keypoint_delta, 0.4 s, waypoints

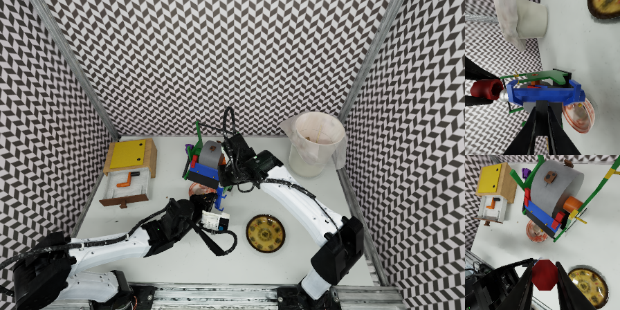R -31 644 428, -39 82 41, 91 27 33, 30. L -81 715 391, 50 34 79, -18 94 -29, 16. Camera 887, -1 78 63, 100 1 0

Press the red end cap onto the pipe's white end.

R498502494523503513468487493 L500500500503485504497515495
